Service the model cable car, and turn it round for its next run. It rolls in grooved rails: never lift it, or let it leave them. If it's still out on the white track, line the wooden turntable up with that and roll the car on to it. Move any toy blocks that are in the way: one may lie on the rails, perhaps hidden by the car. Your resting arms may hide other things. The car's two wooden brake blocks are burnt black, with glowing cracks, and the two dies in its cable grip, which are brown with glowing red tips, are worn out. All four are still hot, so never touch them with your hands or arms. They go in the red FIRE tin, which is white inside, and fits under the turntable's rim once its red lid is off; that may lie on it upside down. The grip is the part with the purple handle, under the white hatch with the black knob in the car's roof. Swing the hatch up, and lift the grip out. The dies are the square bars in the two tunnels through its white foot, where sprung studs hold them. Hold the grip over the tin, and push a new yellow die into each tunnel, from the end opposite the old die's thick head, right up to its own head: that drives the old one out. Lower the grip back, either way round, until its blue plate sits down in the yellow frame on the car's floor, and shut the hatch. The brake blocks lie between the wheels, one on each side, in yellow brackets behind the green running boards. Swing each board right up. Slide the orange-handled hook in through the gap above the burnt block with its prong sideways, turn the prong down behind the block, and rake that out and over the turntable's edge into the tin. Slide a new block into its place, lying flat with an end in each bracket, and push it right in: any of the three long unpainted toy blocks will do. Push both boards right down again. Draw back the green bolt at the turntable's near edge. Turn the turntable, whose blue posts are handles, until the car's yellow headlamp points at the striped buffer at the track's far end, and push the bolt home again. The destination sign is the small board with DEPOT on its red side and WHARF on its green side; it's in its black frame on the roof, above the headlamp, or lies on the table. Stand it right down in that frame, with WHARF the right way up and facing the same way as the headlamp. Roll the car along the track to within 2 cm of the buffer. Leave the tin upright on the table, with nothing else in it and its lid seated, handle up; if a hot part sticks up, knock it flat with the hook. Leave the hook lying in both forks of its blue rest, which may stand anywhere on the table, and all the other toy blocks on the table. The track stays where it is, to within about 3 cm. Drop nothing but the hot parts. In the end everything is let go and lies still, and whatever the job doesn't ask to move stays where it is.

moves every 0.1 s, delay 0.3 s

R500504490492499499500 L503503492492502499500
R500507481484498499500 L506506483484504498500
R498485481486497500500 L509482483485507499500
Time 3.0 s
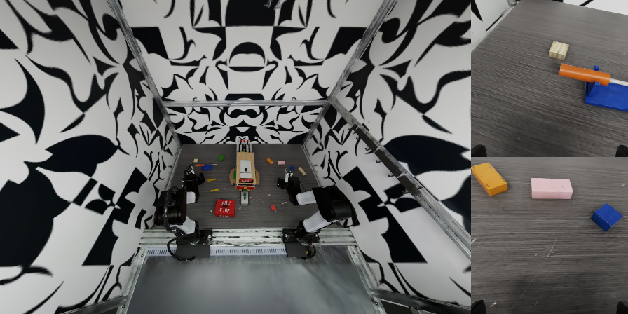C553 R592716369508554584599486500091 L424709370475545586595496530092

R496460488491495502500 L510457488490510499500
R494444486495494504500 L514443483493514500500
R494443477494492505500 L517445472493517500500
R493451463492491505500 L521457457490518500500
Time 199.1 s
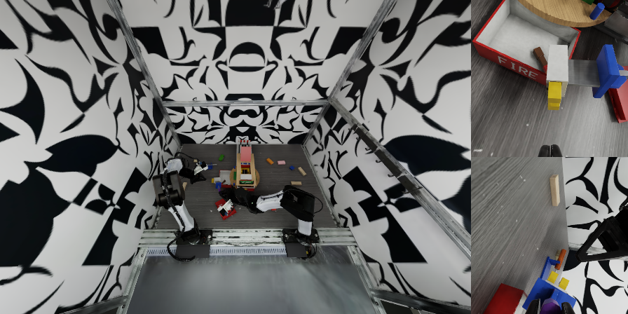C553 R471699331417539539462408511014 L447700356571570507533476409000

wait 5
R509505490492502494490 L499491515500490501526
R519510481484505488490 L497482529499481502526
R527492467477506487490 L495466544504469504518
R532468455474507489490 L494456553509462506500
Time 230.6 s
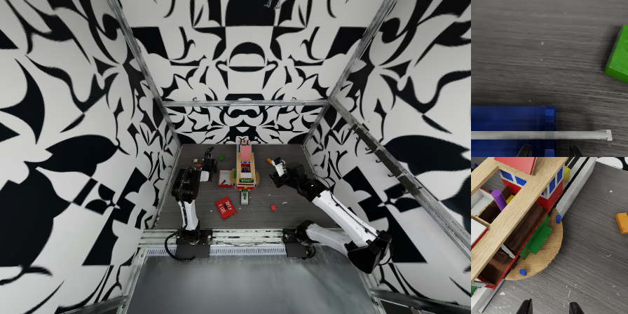C553 R555669347457564564584502554025 L450720396492566575599499511026

R524504472507489505500 L499502501
R518503477505490504500
R514503481503492504500
R508502486503493503500
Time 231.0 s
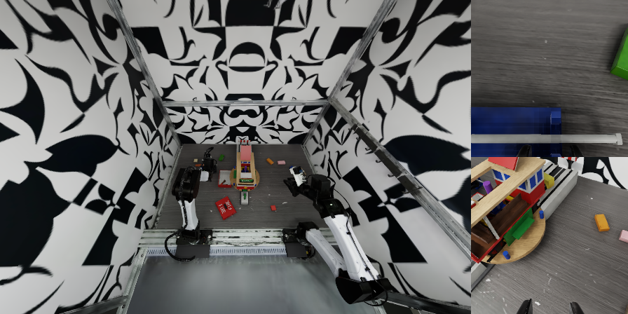C553 R572667339453551572584500555025 L449722397492567574599499511026

R504500489503495503500
R497499491502494503500
R493500493501494503500
R491499494501494503500
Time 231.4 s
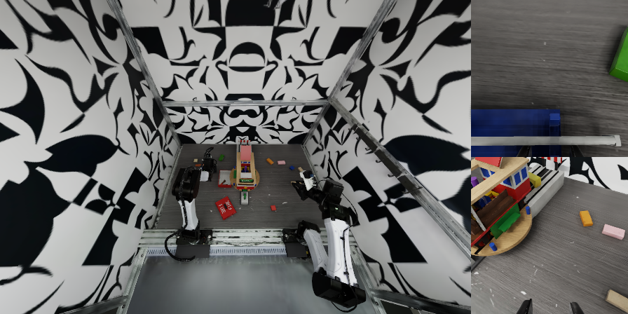C553 R582668335455548575585499552025 L449721397492566575599500511026

R492499495501495503500
R493499496501495503500
R493499496501496503500
R494499497501497503500
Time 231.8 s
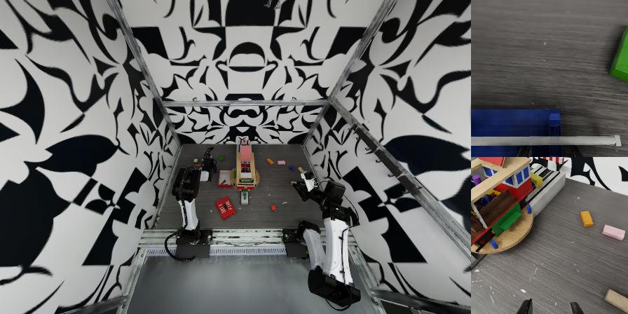C553 R582668334453548574584498554025 L449721397492566575599500511026

R496500497
R498502499
hold
hold
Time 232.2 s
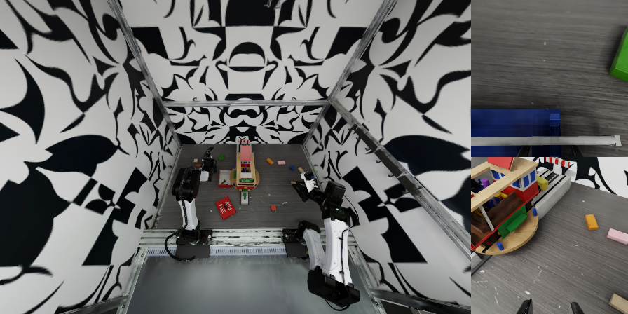C553 R581667334450546574582499557025 L449721397492566575599500511026

hold
hold
hold
L500501500500500500474
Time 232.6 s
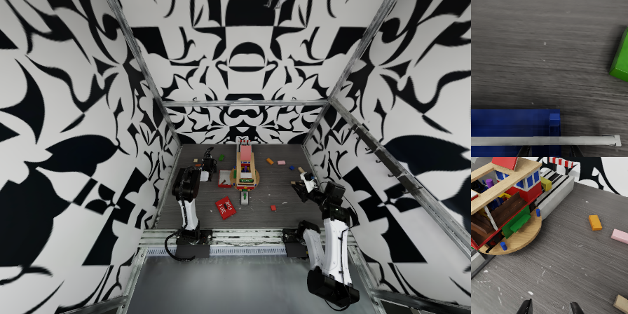C553 R580667333449545573582500557025 L449721397492566575599500511026

L500501500500500500474
L500500500500499500491
L500501500500499500495
L500501500500499500495
L500500500500499500495
